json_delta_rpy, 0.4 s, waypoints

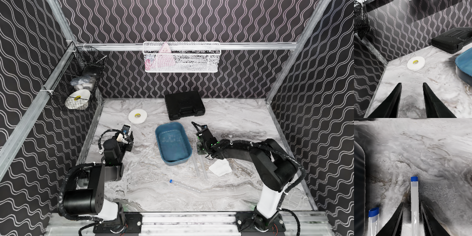R 369 -98 22, 57 6 -82, 13 -99 1, 33. L 389 307 131, 97 -8 -21, -14 -94 -32, 43. Camera -120 54 886, 62 0 -78, -1 -100 0

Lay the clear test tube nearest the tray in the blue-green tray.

{"right": {"position": {"x": -1.1, "y": -4.2, "z": -5.3}, "rotation": {"roll": 0.4, "pitch": 0.3, "yaw": 0.8}}, "left": {"position": {"x": 0.1, "y": 0.0, "z": 0.1}, "grip": 0.45}}
